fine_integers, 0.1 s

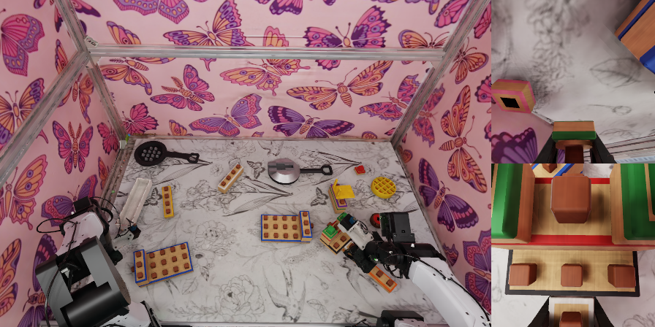R 226 -252 69, 41 31 -86, 65 -76 4, 31. L 179 470 49, -11 21 -97, -65 -75 -9, 30. Camera -116 71 879, 64 -1 -77, 0 -100 1
22575,-25210,6933,-27083,-10239,-7687,3133,17880,47006,4932,-27896,10202,2684,3039

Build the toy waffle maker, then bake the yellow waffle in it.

21530,-18912,8291,-24025,-13941,-7038,1630,24979,41405,7643,-27891,10824,-1996,1610
